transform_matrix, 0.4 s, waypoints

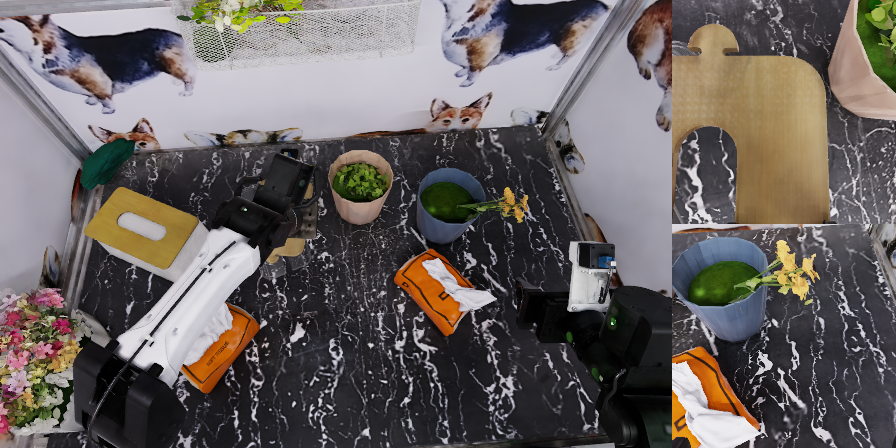R 265 -327 238, 81 -6 -59, -7 -100 0, 89. L 465 60 158, 53 -13 -84, -17 -98 4, 38. Camera 79 5 843, 47 -2 -88, -8 -100 -2
right matrix: 0.584 -0.074 0.808 0.265 -0.040 -0.997 -0.062 -0.327 0.811 0.004 -0.586 0.238; gripper: 0.089
left matrix: 0.830 -0.168 0.531 0.465 -0.117 -0.985 -0.128 0.060 0.545 0.044 -0.837 0.158; gripper: 0.038

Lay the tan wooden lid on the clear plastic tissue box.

right matrix: 0.584 -0.074 0.808 0.265 -0.040 -0.997 -0.062 -0.327 0.811 0.004 -0.585 0.238
left matrix: 0.827 0.008 0.563 0.492 0.006 -1.000 0.005 0.084 0.563 -0.001 -0.827 0.148; gripper: 0.000
